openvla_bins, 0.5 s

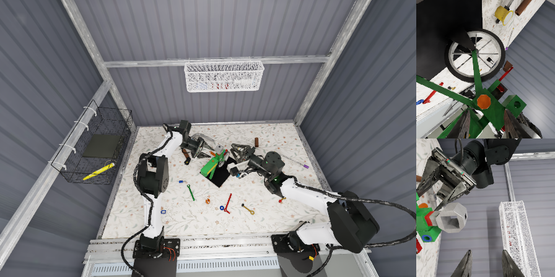R 114 44 784, -76 -52 40, 4 -65 -76, 34. L 13 75 901, 87 37 32, 45 -87 -19, 39. Camera 898, -1 -64 -77

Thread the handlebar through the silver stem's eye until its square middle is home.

168 123 126 101 129 146 94 122 118 138 141 106 139 130
